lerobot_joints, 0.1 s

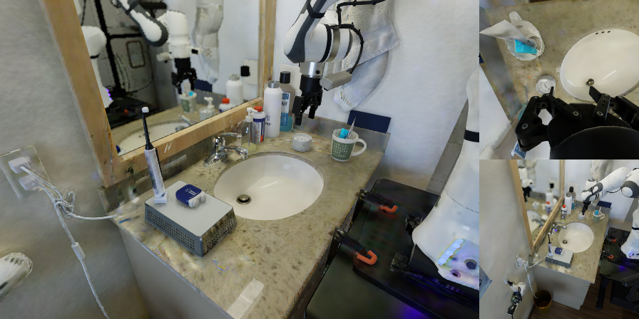R joints 25 18 -51 -131 25 141 -40, 477 -236 159, 4 1 -100, 10 99 2, 87. Camera 116 584 516, 54 -67 -51, -78 -63 -1
{"j1.pos": 24.9, "j2.pos": 18.2, "j3.pos": -51.3, "j4.pos": -131.1, "j5.pos": 25.2, "j6.pos": 141.4, "j7.pos": -39.8, "grip.pos": 100}

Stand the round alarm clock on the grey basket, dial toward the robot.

{"j1.pos": 15.9, "j2.pos": 28.7, "j3.pos": -46.2, "j4.pos": -122.4, "j5.pos": 30.4, "j6.pos": 138.9, "j7.pos": -45.9, "grip.pos": 100}
